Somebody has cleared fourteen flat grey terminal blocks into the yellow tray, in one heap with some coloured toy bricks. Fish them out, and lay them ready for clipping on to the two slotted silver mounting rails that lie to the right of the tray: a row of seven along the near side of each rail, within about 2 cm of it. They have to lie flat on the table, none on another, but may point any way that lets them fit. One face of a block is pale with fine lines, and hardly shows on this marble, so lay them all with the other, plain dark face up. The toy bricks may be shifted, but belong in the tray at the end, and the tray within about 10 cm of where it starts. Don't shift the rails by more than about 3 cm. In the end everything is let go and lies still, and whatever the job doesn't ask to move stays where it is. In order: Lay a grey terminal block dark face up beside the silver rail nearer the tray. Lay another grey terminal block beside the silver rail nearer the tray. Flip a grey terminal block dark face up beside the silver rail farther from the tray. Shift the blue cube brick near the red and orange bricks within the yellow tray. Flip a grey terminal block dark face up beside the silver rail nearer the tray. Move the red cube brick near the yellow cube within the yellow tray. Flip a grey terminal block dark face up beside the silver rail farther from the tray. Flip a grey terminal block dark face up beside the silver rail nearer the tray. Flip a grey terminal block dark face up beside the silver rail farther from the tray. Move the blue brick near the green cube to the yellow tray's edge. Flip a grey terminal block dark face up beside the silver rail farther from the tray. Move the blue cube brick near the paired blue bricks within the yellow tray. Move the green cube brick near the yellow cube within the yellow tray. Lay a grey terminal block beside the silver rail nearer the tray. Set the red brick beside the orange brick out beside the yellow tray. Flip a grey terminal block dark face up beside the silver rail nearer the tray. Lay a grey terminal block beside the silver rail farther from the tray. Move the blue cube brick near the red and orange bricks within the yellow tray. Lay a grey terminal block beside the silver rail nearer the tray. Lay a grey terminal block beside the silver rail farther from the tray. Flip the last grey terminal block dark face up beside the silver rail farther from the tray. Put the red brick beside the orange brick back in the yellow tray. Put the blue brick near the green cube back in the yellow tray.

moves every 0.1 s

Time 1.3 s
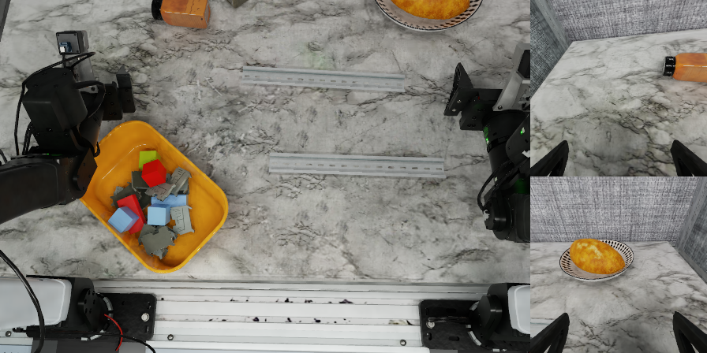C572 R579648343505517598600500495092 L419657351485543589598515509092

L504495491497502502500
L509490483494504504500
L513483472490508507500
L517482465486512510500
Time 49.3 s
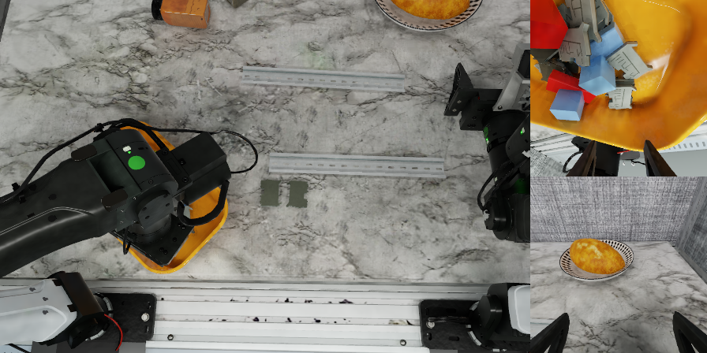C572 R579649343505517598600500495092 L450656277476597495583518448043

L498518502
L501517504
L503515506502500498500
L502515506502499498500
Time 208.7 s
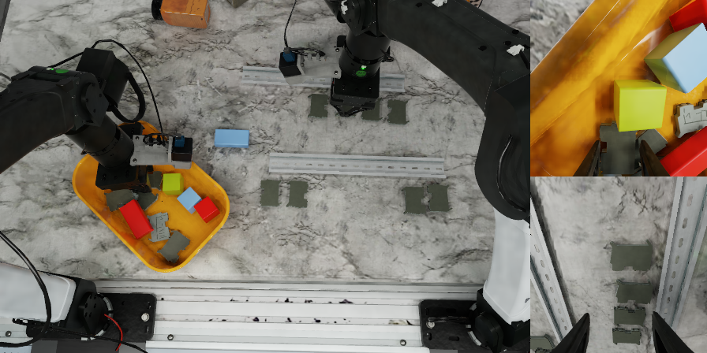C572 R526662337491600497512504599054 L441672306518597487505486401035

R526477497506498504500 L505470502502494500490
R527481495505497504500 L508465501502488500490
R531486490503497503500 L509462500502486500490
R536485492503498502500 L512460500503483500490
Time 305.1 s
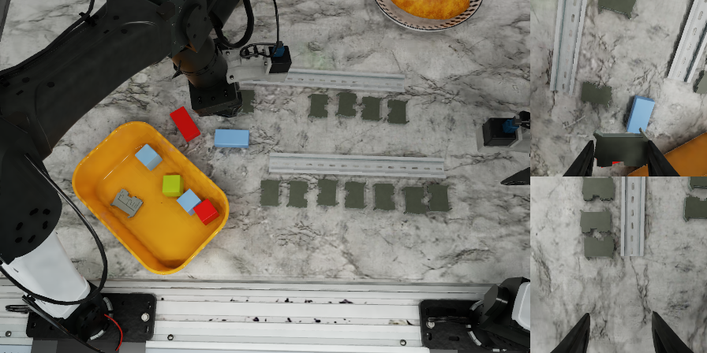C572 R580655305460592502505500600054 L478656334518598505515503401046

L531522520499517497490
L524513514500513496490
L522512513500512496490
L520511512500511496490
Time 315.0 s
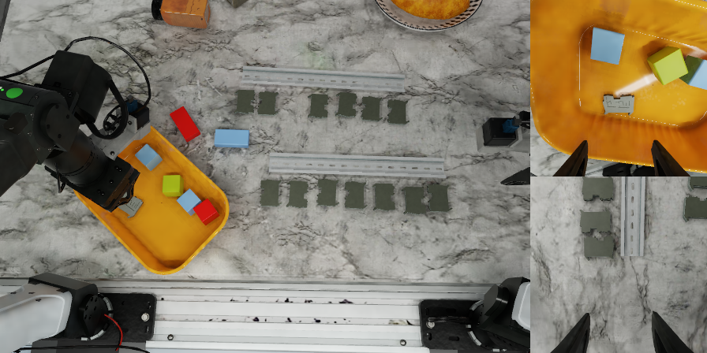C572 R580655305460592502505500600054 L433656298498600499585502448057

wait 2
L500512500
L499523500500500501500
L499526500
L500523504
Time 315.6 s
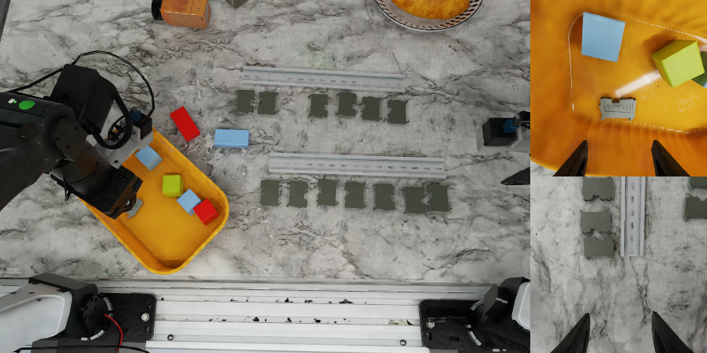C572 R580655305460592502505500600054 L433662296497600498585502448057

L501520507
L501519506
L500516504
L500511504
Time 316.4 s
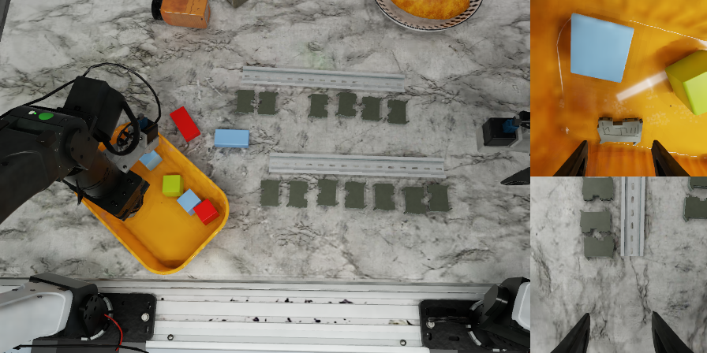C572 R580655305460592502505500600053 L433670298497600500585503448057

L500511501
L500508501
L500505501
L500503500
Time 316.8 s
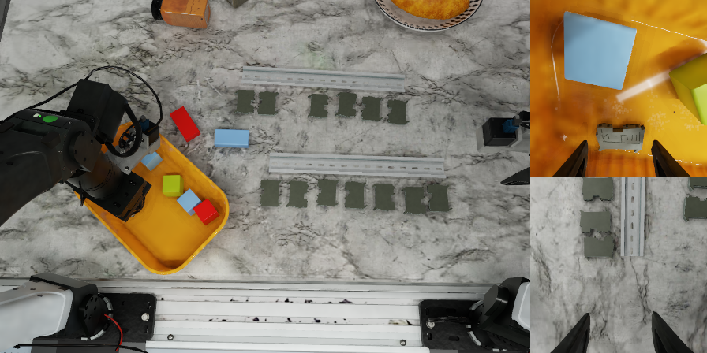C572 R580655305460592502505500600054 L433672298497600501585503448057

L499503500
L499503500
L499503499
L500502499
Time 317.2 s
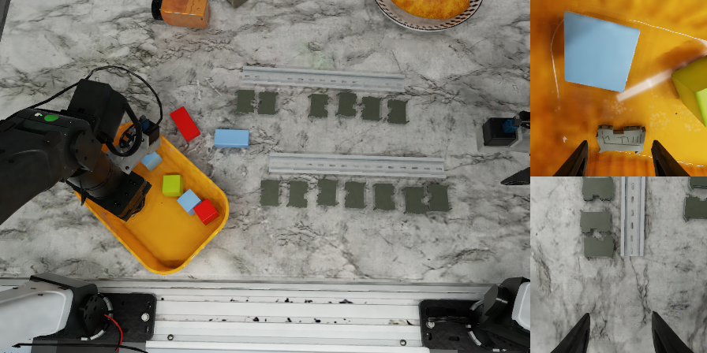C572 R580655305460592502505500600053 L433672298497600500586503448057

hold
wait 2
L500503500
L500506500
L500507500
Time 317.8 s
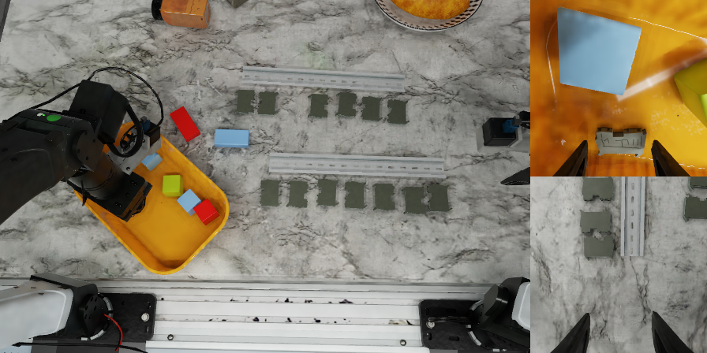C572 R580655305460592502505500600054 L433673298497600499586502448057

L500507500
L500507501
L500505501
L500503501
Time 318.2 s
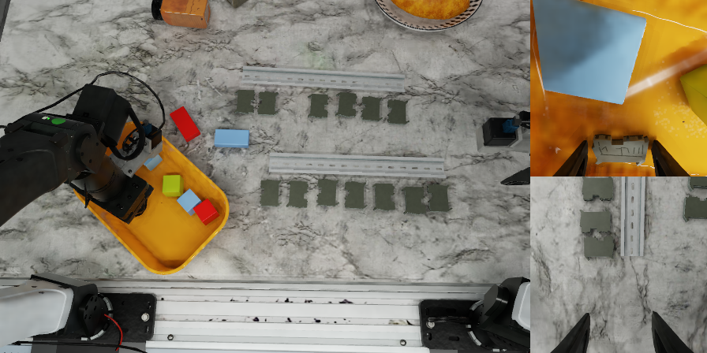C572 R580655305460592502505500600054 L433675297497600499586502448057

hold
hold
hold
hold
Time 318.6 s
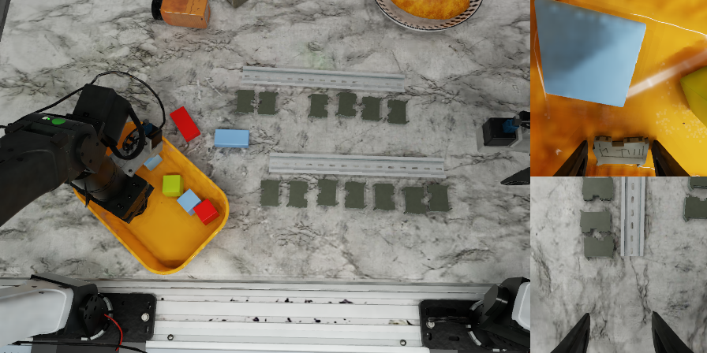C572 R580655305460592502505500600053 L433675298497600499585502448057

R492496501498504501500 L500500500499500501480
R483492503496508503500 L500500500500500501480
R475488505492514506500 L504491502500500501488
R468484506490518509500 L508482504500500500491
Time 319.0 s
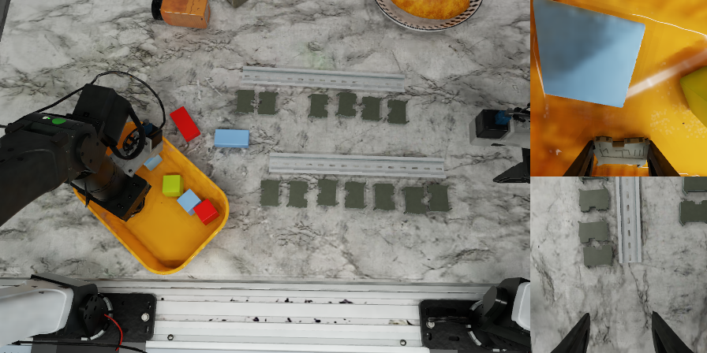C572 R576654306458591501513504599053 L433675298497600499585502448046

R466481506488522512500 L517475508504501493491
R465481504487524514500 L525470511508501486491
R464481503485524515500 L531470510511502480490
R464481504485523516500 L536470510512503476490
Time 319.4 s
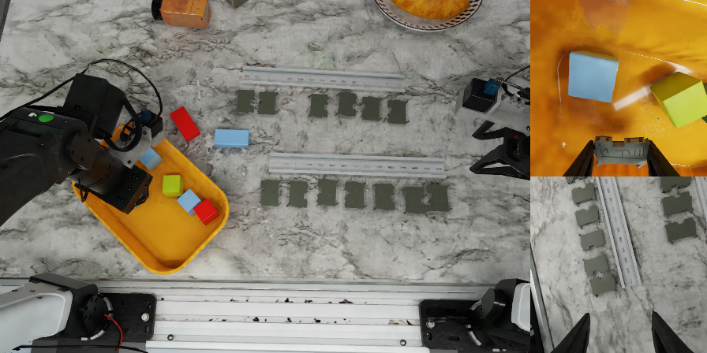C572 R567650308448586502532517593053 L438668301507600507585498447046

R463480505484522516500 L539470512513504474490
R463480506484522517500 L540470514513505473490
R463481506483521518500 L541469515514507472490
R463480506483521519500 L540469515514507472490
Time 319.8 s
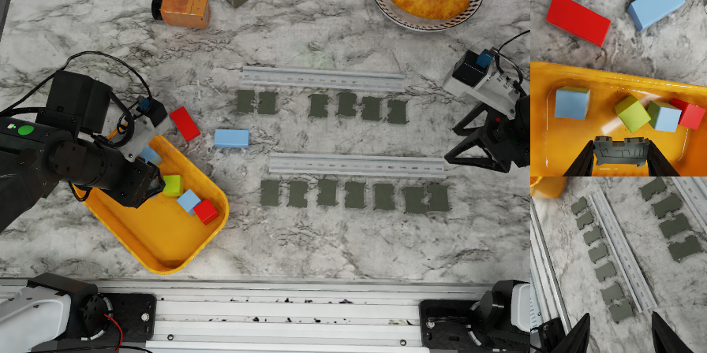C572 R558645310437577502545535582053 L447661304529594517581485443046

R463480507483520519500 L539468515514508472490
R463479508483519519500 L539468514514509472490
R463479509484519519500 L539466514514510471490
R463479510484518519500 L539464514515510471490
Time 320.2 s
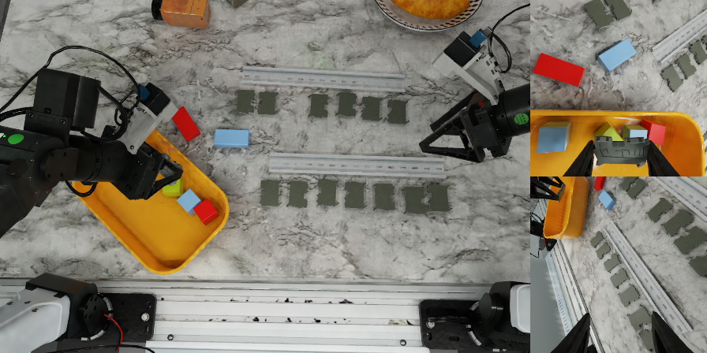C572 R548640311425567502552556565053 L456655307552582524573473437046

R464479510484517520500 L539462515516511471490
R464479509483517520500 L539460514516511471490
R464479508483516520500 L539459515516511471490
R464478507483515520500 L539457514516512471490
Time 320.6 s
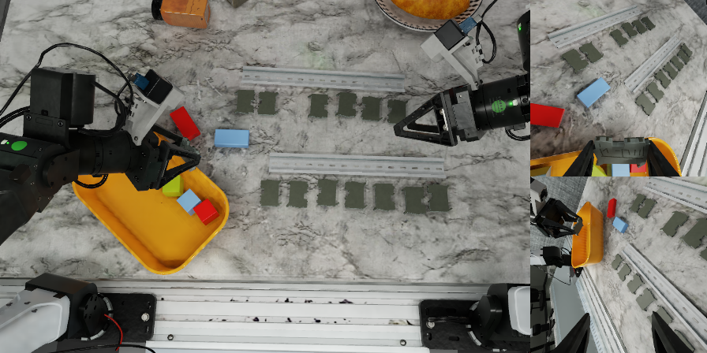C572 R538636314416554504550575544053 L465648311571565527560465428046

R464476508483514520500 L538456513517513471490
R465476509483513521500 L538456512516514471490
R465475510484512520500 L538456511516515471490
R465475511485511519500 L539454510517517472490
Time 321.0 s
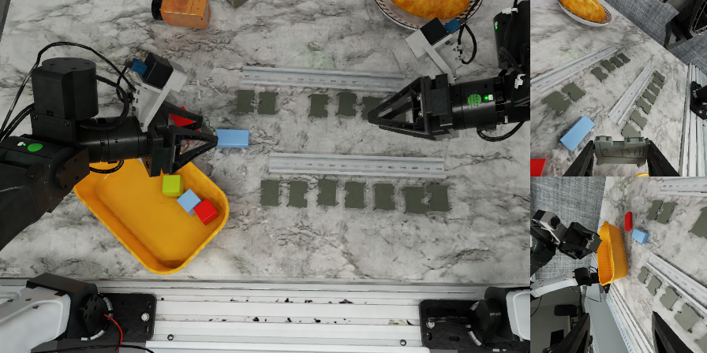C572 R529633315409541507541589520053 L474641315586543527545460420046

R465472512486510518500 L538452509518517472490
R466471513487509518500 L537450508519518473490
R466470513487509518500 L535450506519518474490
R466469513488508517500 L534448505520518475490
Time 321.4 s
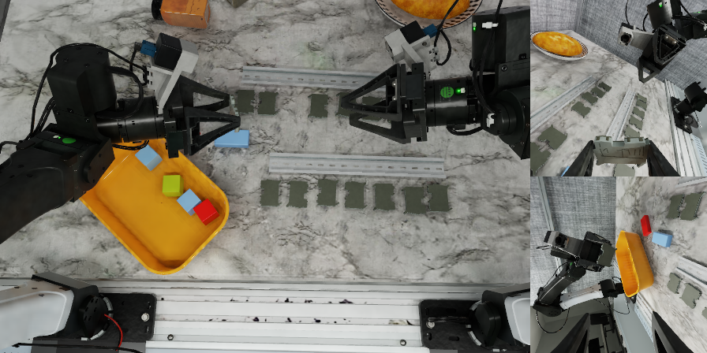C572 R519630317405529509529596498053 L484634320596520519526460412046

R468468512489508517500 L531449503519517477490
R472468512491508515500 L528451500519515480490
R477472512493508513500 L523452499518513483490
R485478511497506509500 L516457497516510487490
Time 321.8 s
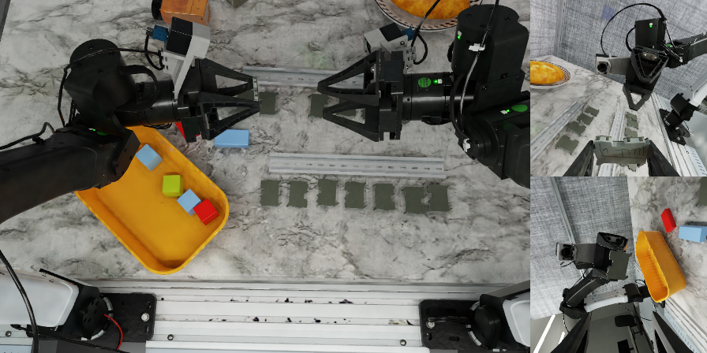C572 R511624319402519511517597482053 L491627322599503510510465407046

R486483510499505508500 L510465496513507491490
R486488508499505507500 L506474494510505494490
R485490506500504506500 L505480494507505496490
R486491505500504505500 L505484495506504497490
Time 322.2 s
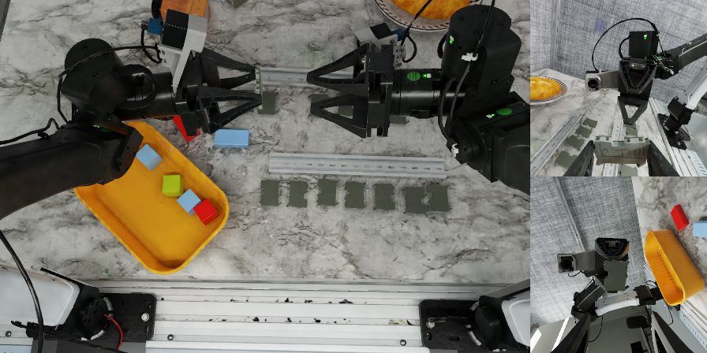C572 R508623320402515512511596474053 L492623322600498508507470405046

R488490506502504505500 L505486495505504498490
R489490506502504505500 L504489496505503498490
R489490506502504505500 L502493497503502499490
R491491505503504505500 L501496499
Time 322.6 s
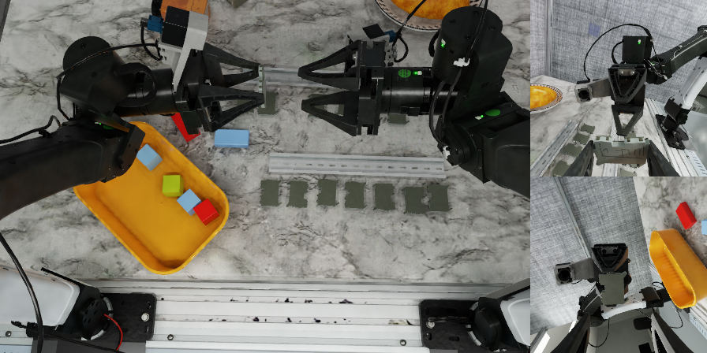C572 R505622321402513514508595470053 L493620321600496504503474403046

R493492504504503504500
R496492503505503503500
R496493502506502503500
R497494501506502502500
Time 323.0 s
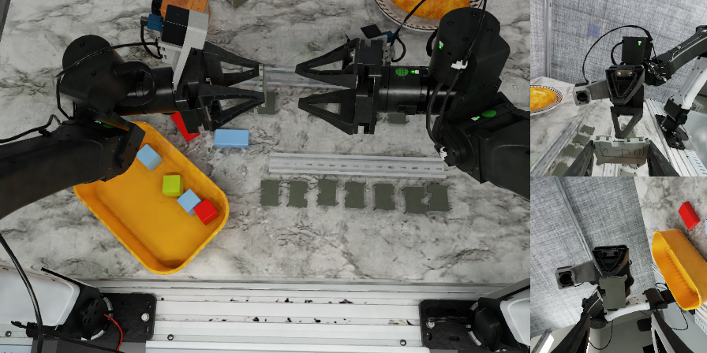C572 R504621322402512515507595468053 L493619321600495504503475403046

R497494501507501502500
R497494501506501502500
R498494502505501502500
R499496501504501501500
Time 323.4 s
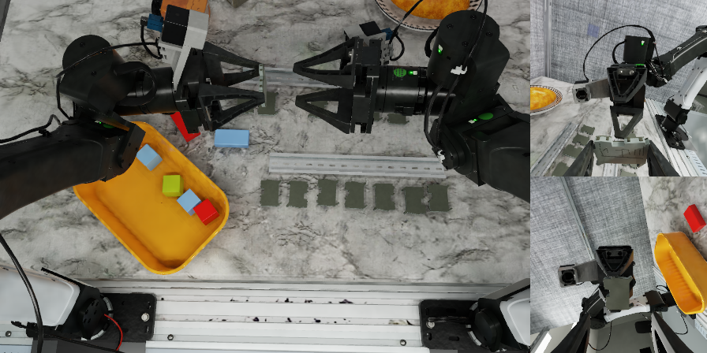C572 R504620322402510516505596472053 L493619321600496504503475403046

R500498501
hold
hold
hold
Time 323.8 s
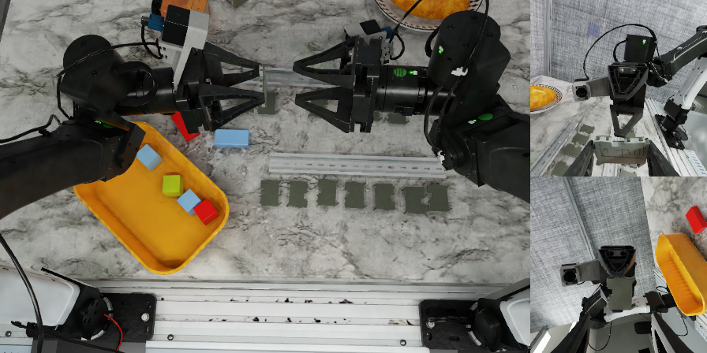C572 R504620322402510517505596473053 L493620321600496504503474403046

hold
R491501499
R484501499501501499500
R481501500501502498500
R487499504501502499500
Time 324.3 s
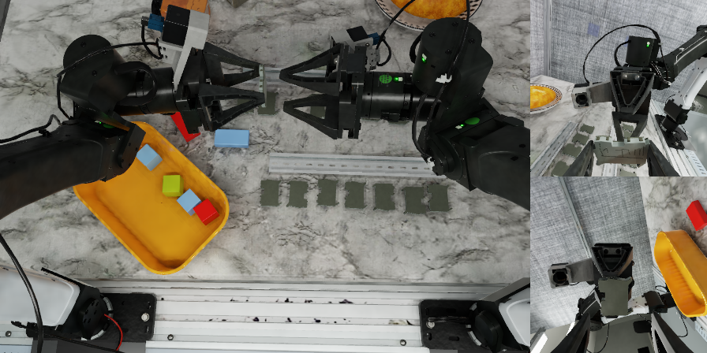C572 R499621320402511516506596473053 L493620321600496504503474404046

R490497507502503499500
R490496508502503499500
R488494506
R488493506
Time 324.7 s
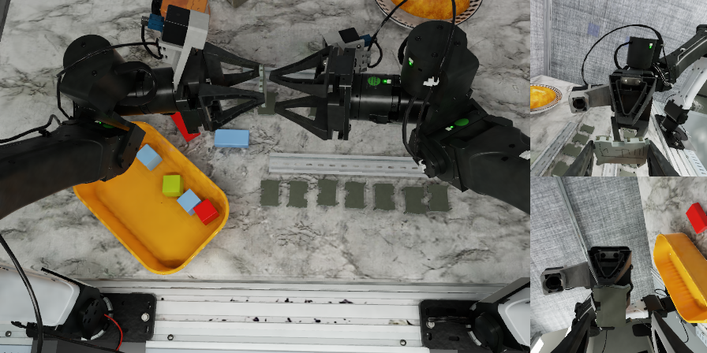C572 R496622320402512517507596473053 L493620321600496504503474403046

R491494506
R491495506
R491494505
R492493505
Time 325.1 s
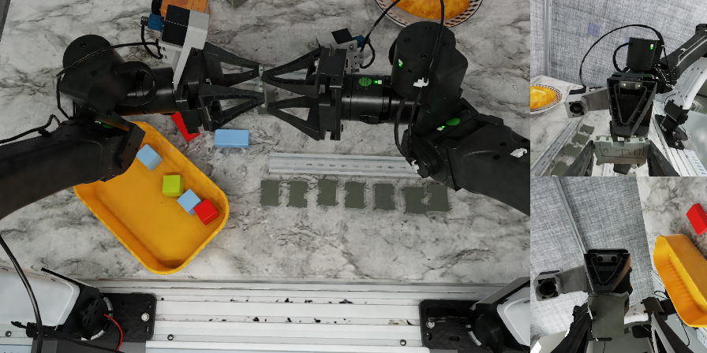C572 R494623321402513518508596473053 L493620321600496504503474403046

R494492505
R496492505
R496492505
R496492505
R496492505501500501468
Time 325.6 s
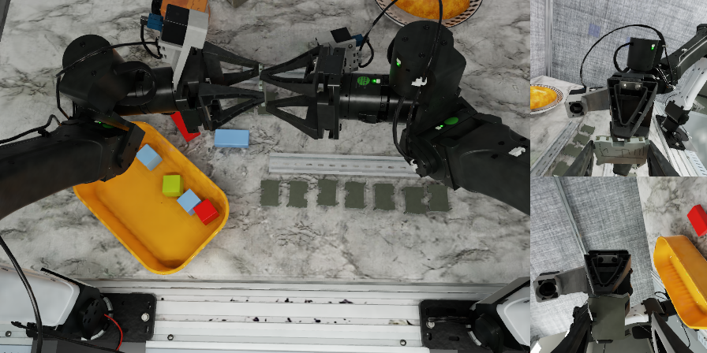C572 R494622321403512519507596474047 L493620321600496505504474404046

R496493503501500501468
R497498501500500500482
R498502499498500500491 L501500497
R498502499498500500491 L501500498
R499502499498500500491 L501500498
R499502499 L501500498
R498502499 L501500498
R498502499 L501500498
R499502499 L501500498
R499502499 L501500498
R499502499 L501500498
R499502499 L501500498
R499502499 L501500498
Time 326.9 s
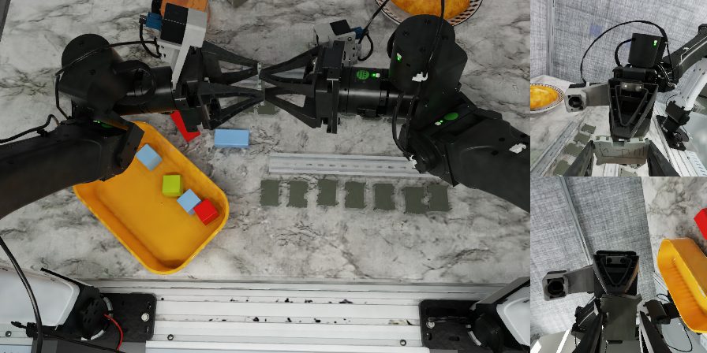C572 R493620322402511519506597475031 L493620321600496505504473404046

R499502499 L501500498501501500516
R499502499 L501500498501501500516
R499502499 L501500498501501500512
R503499501
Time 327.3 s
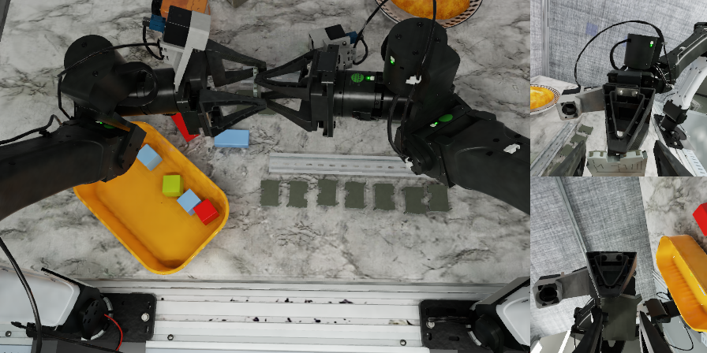C572 R492621321402512518507596473031 L494619320600496503502474403061

R504498502 L498501503
R503498502 L498501503
R509503504 L491508503
R515509506 L485514503
R516517510502499492490 L483521503498495505500
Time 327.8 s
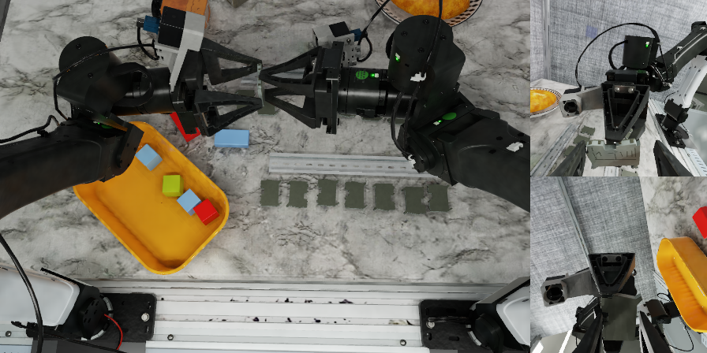C572 R494621323403512519507596474031 L492620321600495504503477403061

R513526510502498484490 L485527503496491510500
R509532509502497477490 L489528501495490516500
R506533507502496474490 L490528502496488519500
R508538507502496472490 L490535505495488523500
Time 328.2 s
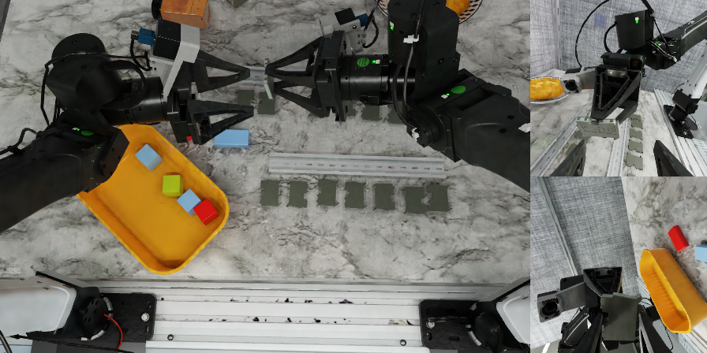C572 R496626327406528519524595478031 L489623320599506512513480403061

R510544507500497470490 L490539508493488527500
R511546506499497469490 L491540507493490529500
R511545505500497468490 L490540504494492531500
R512543504500497468490 L489541500494494532481
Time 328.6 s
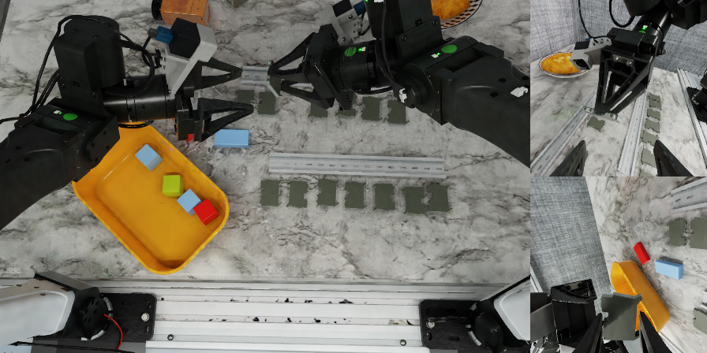C572 R497635333417552519548585480031 L486630324593530522527485405057

R511542503500497468490 L489540497494496533481
R511541501500496468490 L487539496495498533489
R512540501500496469490 L486538496495500533500
R513539502500496469490 L485541496494502533500
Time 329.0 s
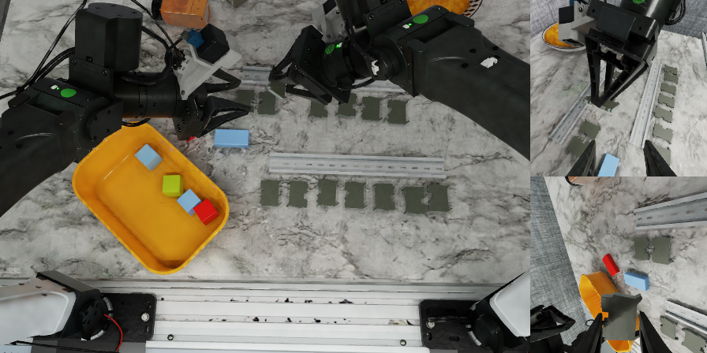C572 R498644336433572519570569482031 L485636325580554524532495405043

R513538502500497469490 L485541495493504533500
R513537503500497468490 L485540494493506533500
R514536503500497468490 L484537493493507532500
R515535503500497468490 L484535492494508531500
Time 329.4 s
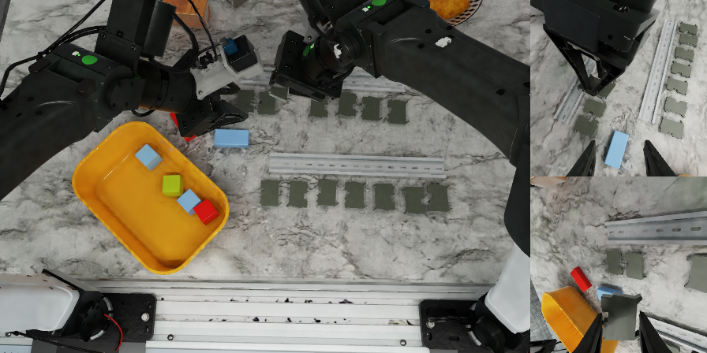C572 R498652340454587519586549485031 L483644326563575519527502404043

R517534502500497468490 L483534491493509531500
R518534502499497468490 L483533491493510531500
R518533502499497468490 L482532492493511530500
R519534502499498468490 L481531491493512530500
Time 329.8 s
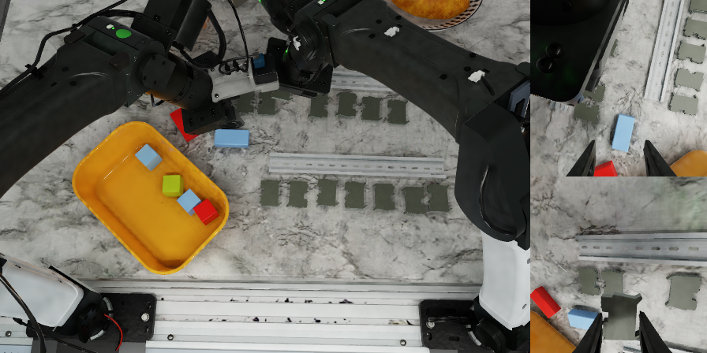C572 R499661344478595521596525488031 L481651326543589513515507401043

R520533501499498469490 L481529490492512528500
R519526497498498475490 L483523490493509522500
R518522494498498482490 L483522490493509521500
R516514492497499488490 L485516490493506516500
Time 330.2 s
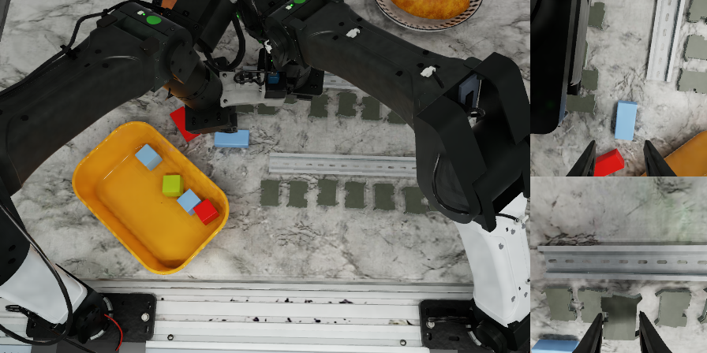C572 R501668345496598522599507489031 L478656327526596508504507400043

R513509493497499492490 L489512491494504511500
R511509491497499493490 L490509490494502508500
R510509491496499493490 L492508490494501506500
R509509491496499494490 L493507490494500505500
